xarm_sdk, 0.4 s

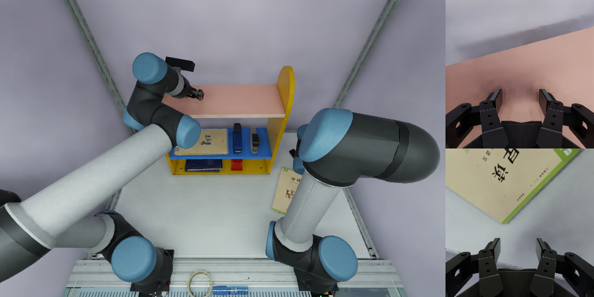R 447 -415 66, 8 -41 -91, 95 32 -6, 49. L 519 153 438, 64 -23 -73, -34 -94 0, 50. Camera -133 32 898, 64 1 -77, 0 -100 -1
right.set_servo_cartesian([447.0, -414.5, 65.8, -176.3, 24.1, 110.2])
right.set_gripper_position(488)
left.set_servo_cartesian([518.9, 152.6, 437.9, -179.9, -42.8, -19.9])
left.set_gripper_position(499)

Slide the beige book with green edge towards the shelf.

right.set_servo_cartesian([443.5, -414.8, 46.3, -176.3, 24.1, 110.2])
right.set_gripper_position(0)
left.set_servo_cartesian([518.9, 152.4, 430.9, -179.8, -41.9, -19.9])
left.set_gripper_position(504)
